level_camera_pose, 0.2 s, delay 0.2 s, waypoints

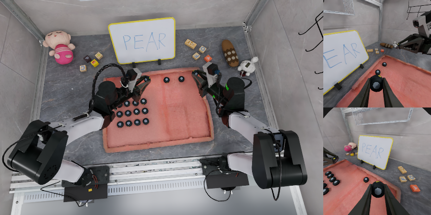R 146 667 361, -63 19 75, 77 0 64, 28. L -66 669 334, 74 20 64, 66 -1 -75, 28. Camera 827, 0 95 30, 100 0 0
R537667340437519575577500564028 L484667334574520564566499425028

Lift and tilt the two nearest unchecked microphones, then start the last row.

R537667340437520575577501564017 L484667334575521563565499424017
